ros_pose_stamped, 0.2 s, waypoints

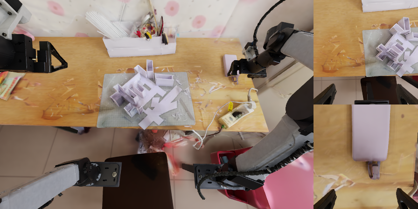R 431 -385 802, 26 0 -96, -7 -100 -2, 93. L 271 287 1046, 47 -3 -88, -3 -100 3, 92. Camera 56 -1 1291, 40 1 -92, 2 -100 -1
right_pose: {position: {x: 0.4307, y: -0.3853, z: 0.8021}, orientation: {x: -0.990, y: 0.035, z: -0.133, w: 0.006}}
right_gripper: {position: 0.0928}
left_pose: {position: {x: 0.2706, y: 0.2867, z: 1.0463}, orientation: {x: 0.970, y: -0.009, z: 0.242, w: 0.015}}
left_gripper: {position: 0.0923}

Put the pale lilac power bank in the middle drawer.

right_pose: {position: {x: 0.4702, y: -0.3910, z: 0.8153}, orientation: {x: -0.977, y: 0.043, z: -0.207, w: -0.008}}
right_gripper: {position: 0.0932}
left_pose: {position: {x: 0.2706, y: 0.2866, z: 1.0463}, orientation: {x: 0.970, y: -0.009, z: 0.241, w: 0.016}}
left_gripper: {position: 0.0929}
